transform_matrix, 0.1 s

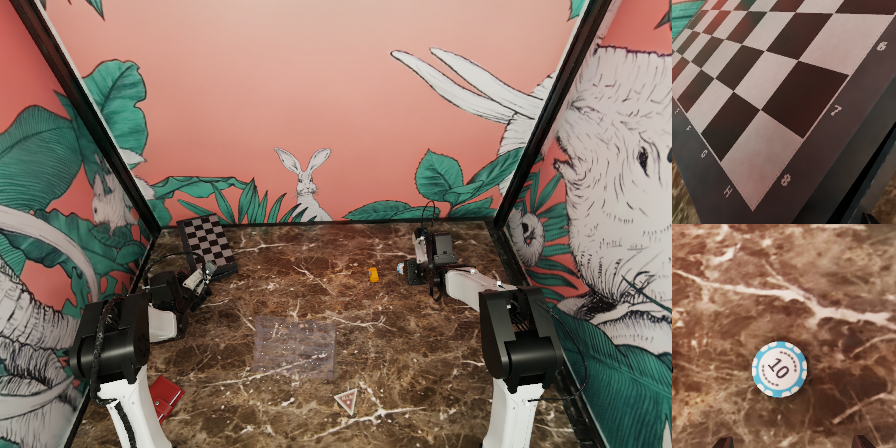R 508 -242 63, 64 15 -75, 13 -99 -8, 55. L 516 390 31, 88 4 -47, -30 -71 -63, 61. Camera -91 -18 893, 69 0 -73, -2 -100 -2
right matrix: 0.757 0.131 0.640 0.508 0.045 -0.988 0.149 -0.242 0.652 -0.084 -0.754 0.063; gripper: 0.055
left matrix: 0.355 -0.303 0.885 0.516 -0.700 -0.713 0.037 0.390 0.620 -0.632 -0.465 0.031; gripper: 0.061

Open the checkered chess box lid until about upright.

right gripper: 0.054
left matrix: 0.352 -0.302 0.886 0.517 -0.705 -0.708 0.039 0.391 0.615 -0.639 -0.462 0.032; gripper: 0.074
